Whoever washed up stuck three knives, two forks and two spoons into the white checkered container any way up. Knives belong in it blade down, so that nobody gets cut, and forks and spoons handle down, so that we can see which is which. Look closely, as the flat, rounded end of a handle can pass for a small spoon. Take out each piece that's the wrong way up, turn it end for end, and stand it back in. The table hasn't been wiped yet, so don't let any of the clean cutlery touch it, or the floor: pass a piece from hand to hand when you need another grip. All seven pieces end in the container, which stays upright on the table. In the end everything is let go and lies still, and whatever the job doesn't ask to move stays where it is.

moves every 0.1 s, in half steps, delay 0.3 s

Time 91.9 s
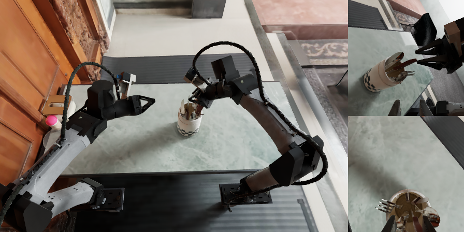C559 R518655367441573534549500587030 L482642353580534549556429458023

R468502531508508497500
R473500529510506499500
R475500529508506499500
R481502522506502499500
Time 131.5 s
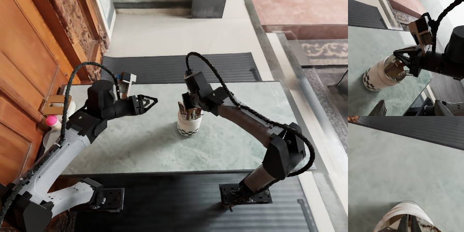C559 R517671377480576562595500531007 L482642353580535548556428459056

R496496500
R496496500
R494496499
R496496500
R496496500500498500493
R498496500500498500493
R496496500
R496496500
R496496500
R495478491512496501499
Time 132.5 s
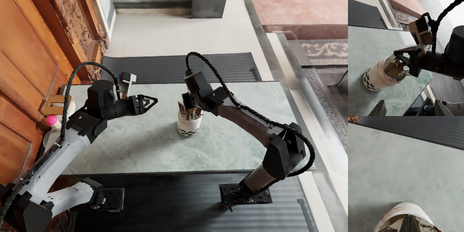C559 R517671377479576562595501531002 L482642353580535548556428459056

R496458481524494503499
R501444474526492503499
R503430470528492505499
R504418480524494505499
R508420483516496504499
R508426487508496503499
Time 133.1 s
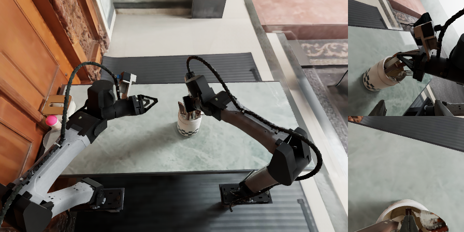C559 R517668374477573565594500534002 L482642353580535548556428459056

R507426489504496504499
R507430493499498506499
R509438495497498506499
R510438499495500507499
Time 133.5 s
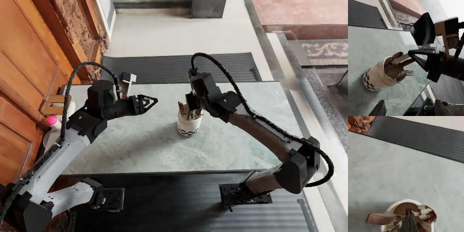C559 R518658371474568569594500535002 L482642353580535548556428459056

R514444502493500507499
R514448504489502509499
R513456506487502509499
R515460506487502511499
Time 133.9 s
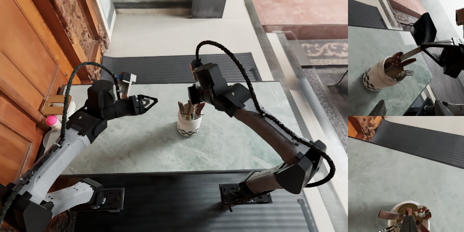C559 R519646371471566569593503536002 L482642353580535548556428459056

R515462506486502513499
R518462504486502515499
R517460506486502517499
R519460506486502517499
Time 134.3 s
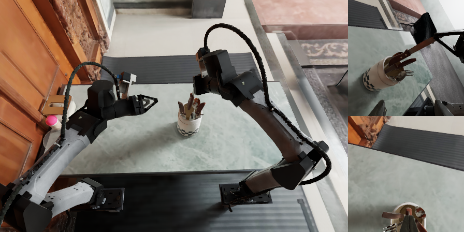C559 R522637373469567568594509534002 L482642353580535548556428459056

R521462506486502519499
R522464504486502521499
R524468503487502523499
R526468501487502527499
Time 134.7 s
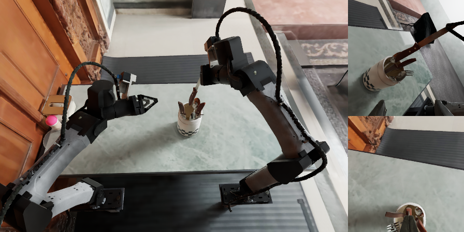C559 R526629375466567566594518530002 L482642353580535548556428459056

R526470501487500529499
R528464499490500533499
R527460497492500535499
R524464499493502542499
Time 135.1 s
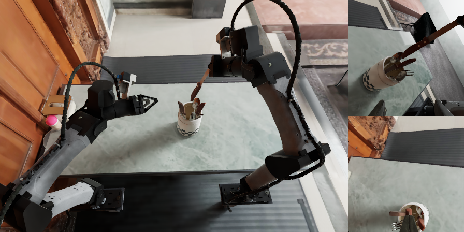C559 R532622377461566565592529525002 L482642353580535548556428459056

R524460503497502548499
R518464498498502554499 L480486500495498487500
R513466491499502558499 L460472499491496475500
R500470486501502561499 L456464499486494462500
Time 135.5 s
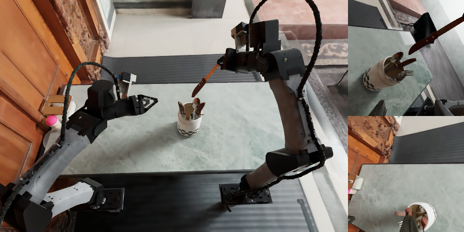C559 R540619378454563563587545519001 L482642353580535548556428459056

R492468485503502561499 L465464490485496454500
R481474486505502561499 L488474485481498452500
R477476487507504561499 L497480488480496449500
R468484484507504561499 L507480493482492450500
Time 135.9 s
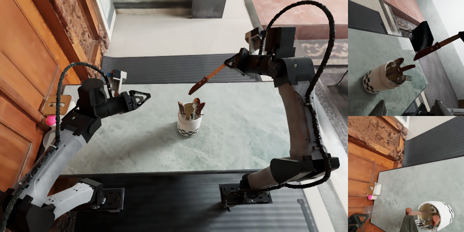C559 R545619377444554563574566509002 L475639355580529553551421466056

R460484481507504561499 L508478499484488448500
R461484488511508560499 L512478503484488448500
R463486492511514560499 L513478506484486448500
R459486491514514558499 L513480510484486448500
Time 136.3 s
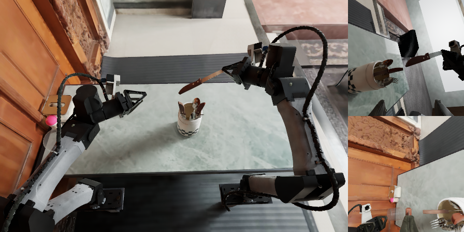C559 R543624373435541565554584501002 L474638355582517554533408479056

R461484490514516556499 L513484512482484448500
R465478492514514550499 L512486515482484450500
R471474493515512544499 L514488518483484452500
R484466500517508528499 L521476525490486461500
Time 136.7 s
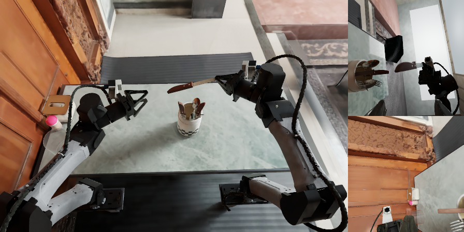C559 R537631370431526568531595495002 L477638355581504558512401491056

R494464503516504516499 L527468529497488470500
R500462504515502508499 L521468525502492478500
R500470502513502506499 L519464524508494487500
R500474500512502503499 L516460520511494491500
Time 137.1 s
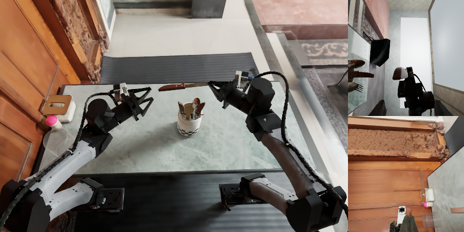C559 R532634368431515570515599494002 L482637358578495563493400501056

R500476500512502503499 L518466518511496493500
R498476500510500503499 L516476516509498495500
R498476500510500503499 L515484514508498497500
R498476500510500503499 L513482512508498499500
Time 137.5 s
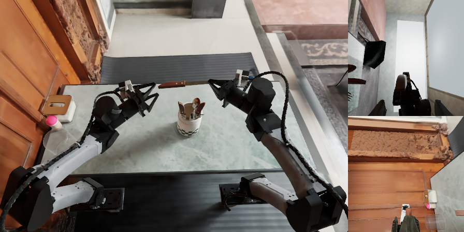C559 R532633368431513571513599495002 L486635362576492565488401502056

R498476500510500503499 L509480505508498499500
R498476500510500503499 L504486500506500499500
R498476500512500503499 L500498496504502500500
R498478500510500503499 L500504496
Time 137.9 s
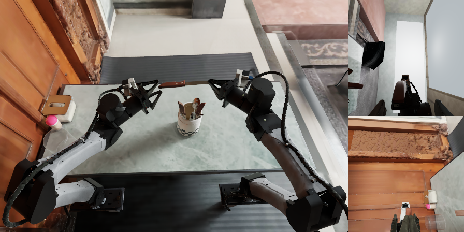C559 R532633368431513571513599495002 L488635364576491565488401501056

R498482500508500501499 L500504496
R498486498506500501499 L500504496
R498488498 L500504496
R498488498 L500502496
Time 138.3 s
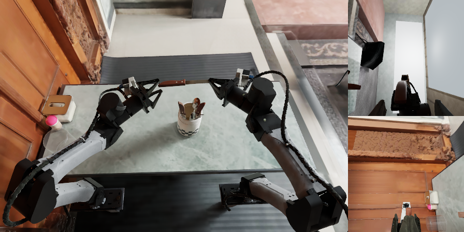C559 R532631369431511572513599497002 L489634364575491565487401501056

R498488498 L501502494
R498488498 L500502496
R498488498 L500504496
R498488498 L500504496
R500490498 L503502494
R500492498 L501502494
R500494500 L501504494
L500504496
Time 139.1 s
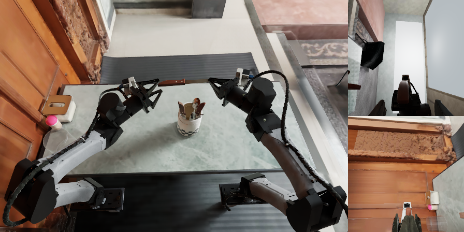C559 R532631369431510572512599498002 L489634364575491565487401501056

L500504496
L500504496
L518498502502508500500
L536494506504512500500
L543494515502512502491
L540492517502512502491
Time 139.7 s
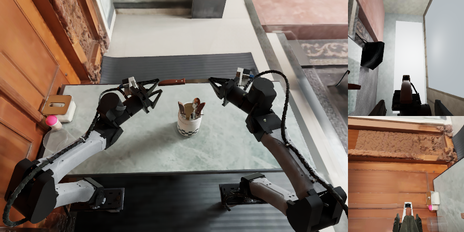C559 R532630368431509572512599499002 L489634364575491565487401501056

L531492512502508500486
L523496511502506502491
L512502503502504500486
L502498500502502500490
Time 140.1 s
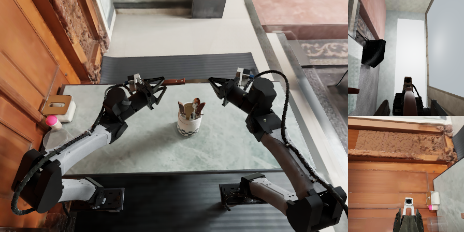C559 R532630368431509572512599499002 L493634368577492563488401502046

L498498498504500500465
L498498496504502500470
L500498496502502500488
L500498496502502500489
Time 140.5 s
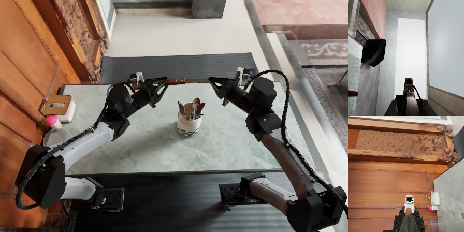C559 R532630368431509572512599500002 L495635370578493563489401503021

L503498494502502500489
L501498494
R500500500500500502523 L501498494
R500500500500500500523 L500500496
R500502500500500500517 L500498496
R500506500 L500498496
R500510500 L500498496
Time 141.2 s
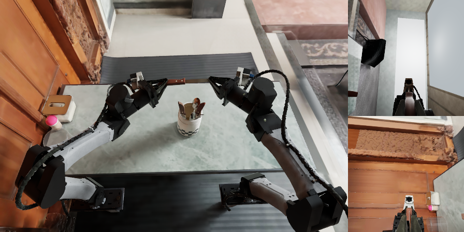C559 R532629369431508572512599500015 L495635370578493563489401503012

R500510500 L500498496
R519518476494498499500 L500496496
R537524454492498497500 L500498496
R542530448490498497500 L500498496
